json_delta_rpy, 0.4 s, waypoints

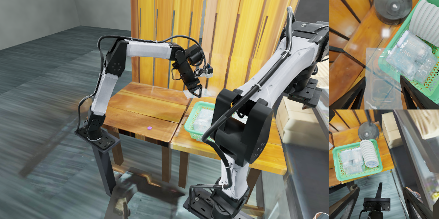R 270 -352 311, 50 0 -87, -1 -100 0, 92. L 414 20 148, 37 -30 -88, -65 -76 -1, 68. Camera -360 -354 641, 66 48 -58, 59 -81 0

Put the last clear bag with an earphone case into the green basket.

{"right": {"position": {"x": 0.0, "y": 0.1, "z": 0.1}}, "left": {"position": {"x": -14.3, "y": -103.4, "z": -47.2}, "rotation": {"roll": -0.8, "pitch": 0.7, "yaw": -34.2}, "grip": 0.56}}
